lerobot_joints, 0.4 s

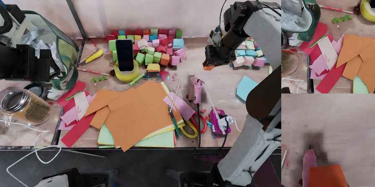R joints -8 123 115 -73 -1 -7, 446 -287 125, 14 0 -99, -2 -100 0, 29. L joints 12 77 98 -85 6 12, 274 273 303, 44 0 -90, -1 -100 -1, 92. Camera 67 18 571, 47 -1 -88, 0 -100 1
{"right_j1.pos": -7.8, "right_j2.pos": 123.2, "right_j3.pos": 114.6, "right_j4.pos": -73.2, "right_j5.pos": -0.9, "right_j6.pos": -6.6, "right_grip.pos": 31, "left_j1.pos": 12.4, "left_j2.pos": 77.5, "left_j3.pos": 98.0, "left_j4.pos": -84.7, "left_j5.pos": 5.7, "left_j6.pos": 11.8, "left_grip.pos": 100}

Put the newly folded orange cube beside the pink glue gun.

{"right_j1.pos": -12.7, "right_j2.pos": 123.3, "right_j3.pos": 99.0, "right_j4.pos": -58.7, "right_j5.pos": -1.2, "right_j6.pos": -6.6, "right_grip.pos": 27, "left_j1.pos": 12.4, "left_j2.pos": 77.5, "left_j3.pos": 98.0, "left_j4.pos": -84.7, "left_j5.pos": 5.7, "left_j6.pos": 11.8, "left_grip.pos": 100}
